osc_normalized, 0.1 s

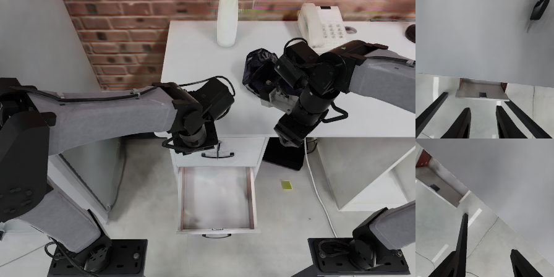R 255 -161 515, 21 -2 -98, 69 -70 16, 64. L 258 74 466, 39 -7 -92, 16 -98 15, 31. Camera -126 58 1002, 60 -1 -80, -1 -100 1

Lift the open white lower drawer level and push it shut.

[-0.027, 0.006, -0.041, -0.008, -0.014, 0.015, -0.20, -0.012, 0.002, -0.038, -0.043, -0.017, 0.036, 0.34]
